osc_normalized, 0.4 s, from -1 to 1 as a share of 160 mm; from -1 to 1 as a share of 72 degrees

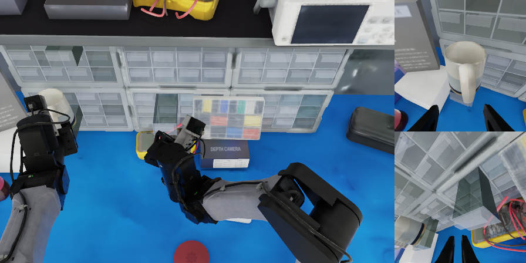R 363 83 174, 93 31 -20, 9 -71 -70, 11. L 351 341 209, 85 35 -39, 37 -93 -1, 56. Camera -141 -2 820, 63 0 -78, 1 -100 1

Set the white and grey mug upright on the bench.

[0.003, 0.001, 0.004, 0.001, -0.002, 0.000, 0.77, 0.015, 0.000, -0.009, -0.002, 0.004, 0.000, -0.23]
